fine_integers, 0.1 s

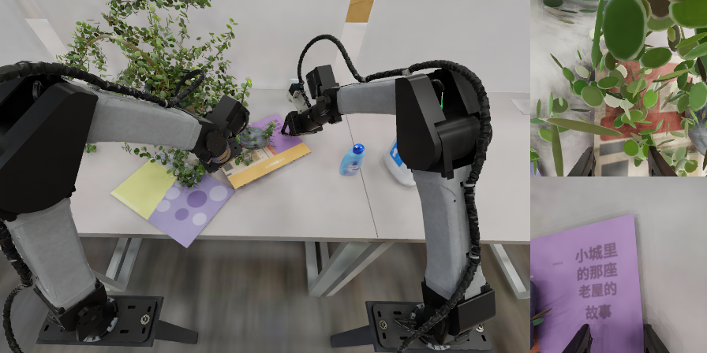R 516 -70 20, 38 47 -80, 45 -85 -28, 42. L 396 123 34, 53 8 -84, 54 -80 27, 43. Camera -47 -2 566, 58 1 -82, 2 -100 0
51594,-6966,2030,-25908,-5277,-6909,4220,39556,12285,3439,27575,9514,8369,4332

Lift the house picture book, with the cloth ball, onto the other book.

45752,-1574,1158,-25347,-5434,-5650,4196,38593,13098,6379,26051,8995,8960,4234
